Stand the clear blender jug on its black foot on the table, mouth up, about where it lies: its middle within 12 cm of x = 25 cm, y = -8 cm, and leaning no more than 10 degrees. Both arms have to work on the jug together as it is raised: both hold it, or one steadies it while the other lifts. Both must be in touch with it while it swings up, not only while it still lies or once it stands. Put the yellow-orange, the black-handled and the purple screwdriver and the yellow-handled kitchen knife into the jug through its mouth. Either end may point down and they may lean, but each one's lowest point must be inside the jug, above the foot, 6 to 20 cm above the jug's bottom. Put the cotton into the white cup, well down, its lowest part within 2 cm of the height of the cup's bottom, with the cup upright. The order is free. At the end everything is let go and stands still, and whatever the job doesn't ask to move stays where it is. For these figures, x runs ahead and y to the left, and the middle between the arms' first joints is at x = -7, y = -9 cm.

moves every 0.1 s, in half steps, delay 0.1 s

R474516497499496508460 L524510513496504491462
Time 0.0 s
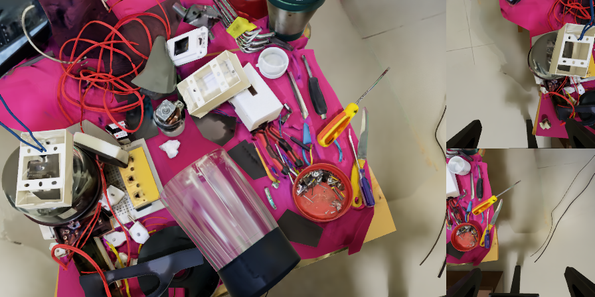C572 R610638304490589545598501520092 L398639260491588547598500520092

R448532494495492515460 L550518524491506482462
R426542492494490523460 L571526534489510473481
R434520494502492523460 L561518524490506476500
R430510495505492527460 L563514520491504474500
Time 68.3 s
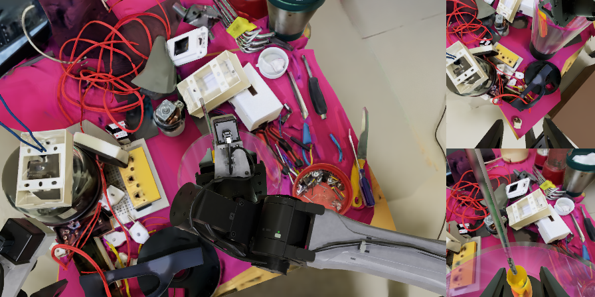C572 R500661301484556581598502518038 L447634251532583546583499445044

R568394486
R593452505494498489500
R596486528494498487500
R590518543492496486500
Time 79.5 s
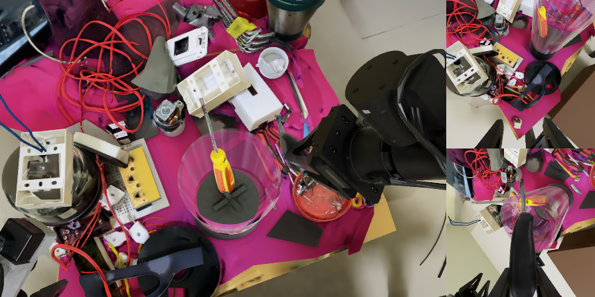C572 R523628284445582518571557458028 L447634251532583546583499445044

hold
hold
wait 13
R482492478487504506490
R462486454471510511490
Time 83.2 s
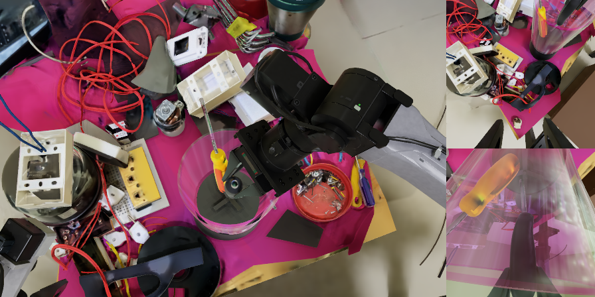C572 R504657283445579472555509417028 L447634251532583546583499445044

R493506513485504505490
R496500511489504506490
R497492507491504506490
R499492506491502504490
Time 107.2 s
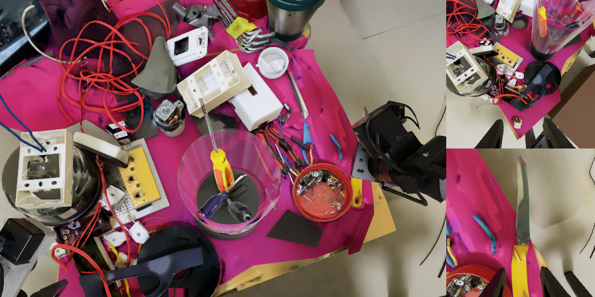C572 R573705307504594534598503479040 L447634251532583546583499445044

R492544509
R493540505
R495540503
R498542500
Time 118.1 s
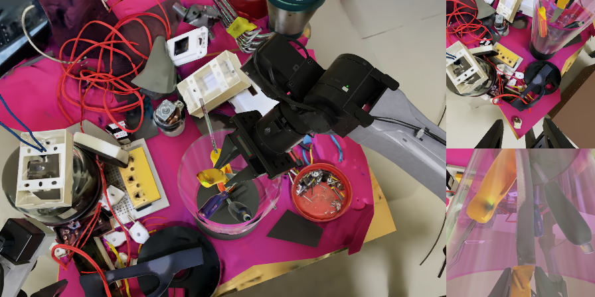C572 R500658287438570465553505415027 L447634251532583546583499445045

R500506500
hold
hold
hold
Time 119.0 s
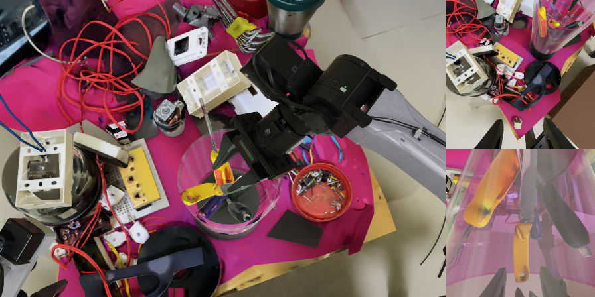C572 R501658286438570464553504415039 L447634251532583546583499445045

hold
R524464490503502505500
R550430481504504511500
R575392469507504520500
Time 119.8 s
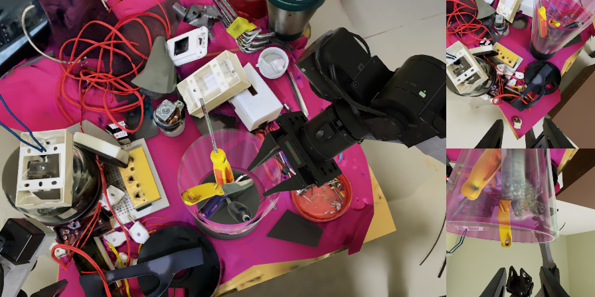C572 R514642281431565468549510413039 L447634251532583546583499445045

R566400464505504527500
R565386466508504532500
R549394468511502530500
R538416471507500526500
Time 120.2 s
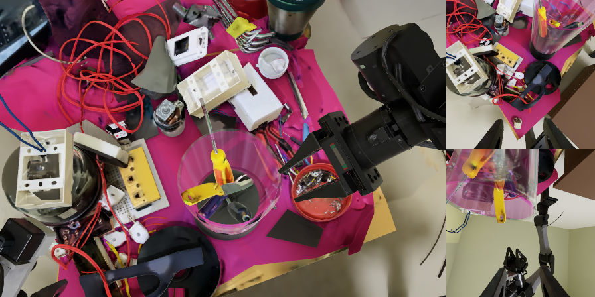C572 R524630277424558471545516412039 L447634251532583546583499445045

R522448480505500517500
R513466486504500513500
R508472489504500509500
R508470491506500511500
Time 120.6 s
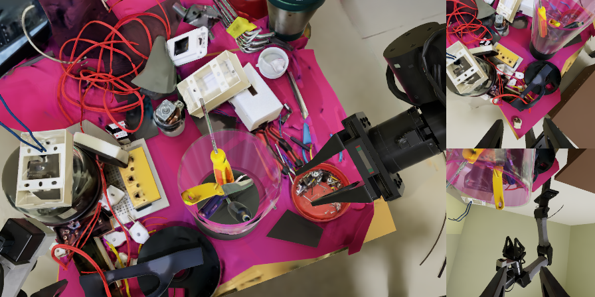C572 R526628275422556471545516412039 L447634251532583546583499445045

R507466493506500511500
R507466493508500512500
R505468493508500510500
R503476494507500507500
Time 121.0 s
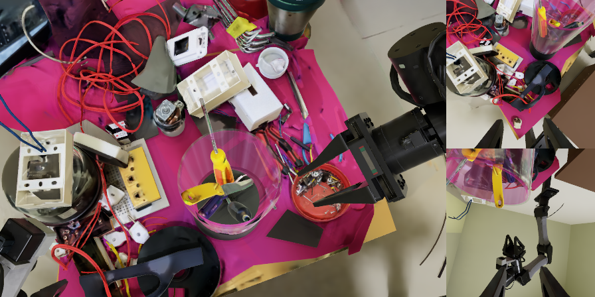C572 R527625274421554472544519412039 L447634251532583546583499445045

R500488500
R496496501
R495500503
R497500504
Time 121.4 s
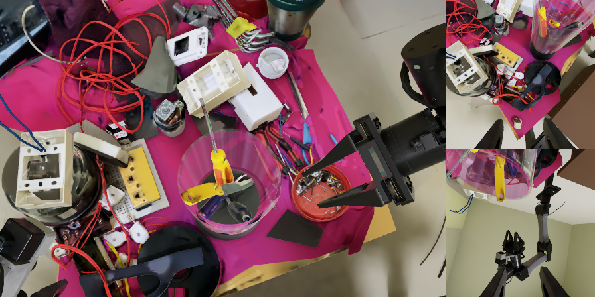C572 R527624274420553473544521412039 L447634251532583546583499445045

hold
hold
hold
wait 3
R498504502
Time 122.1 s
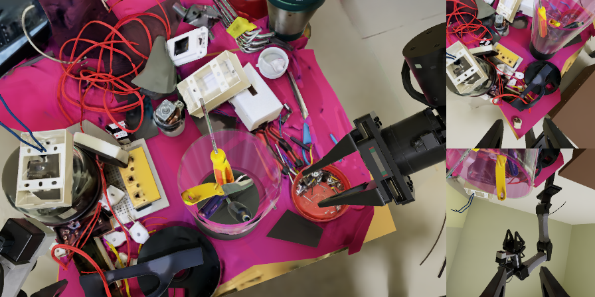C572 R527623274419553473543522413039 L447634251532583546583499445045

R498506502
R498506502
R498506502
R500504500
hold
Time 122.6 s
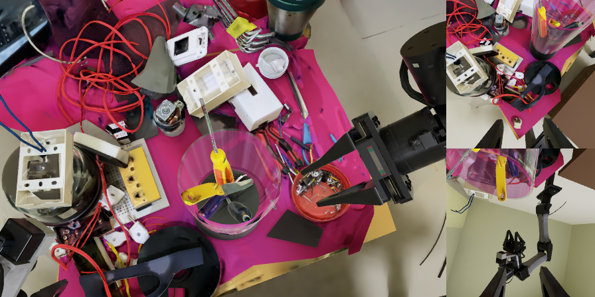C572 R527624274420553473544521412039 L447634251532583546583499445045

done
